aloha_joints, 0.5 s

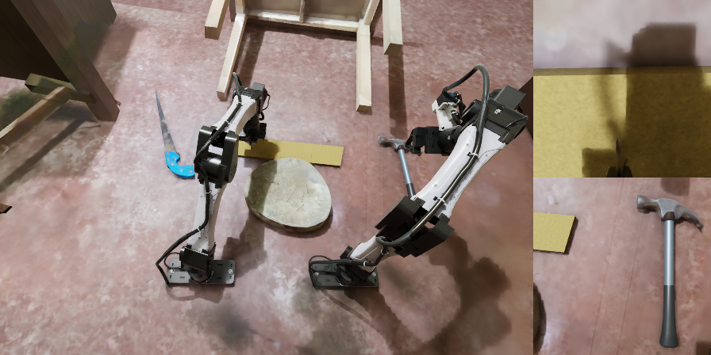R joints -41 92 112 -88 -18 -37, 281 -391 310, 49 1 -87, 1 -100 -1, 92. L joints -17 136 121 -71 1 -11, 456 84 52, 5 -1 -100, -10 -100 1, 1. Camera -162 40 915, 48 -1 -88, 2 -100 2
[-0.293, 2.381, 2.105, -1.246, 0.011, -0.190, 0.02, -0.715, 1.599, 1.949, -1.536, -0.323, -0.654, 1.00]

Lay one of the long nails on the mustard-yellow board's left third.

[-0.285, 2.426, 2.089, -1.247, 0.001, -0.202, 0.00, -0.715, 1.599, 1.949, -1.536, -0.323, -0.654, 1.00]
